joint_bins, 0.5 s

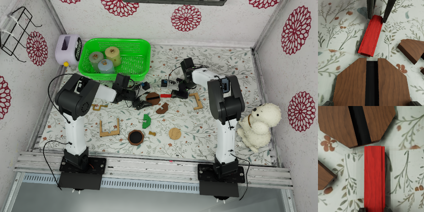R joints 20 123 83 -38 -27 -68, 388 -87 23, 4 48 -88, 100 1 5, 19. L joints -21 120 54 16 43 36, 363 41 13, 21 -81 -55, -97 -26 1, 75. Camera -164 -44 912, 48 3 -88, 6 -100 0

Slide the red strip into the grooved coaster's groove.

131 128 128 127 134 129 36 128 128 128 128 128 128 190
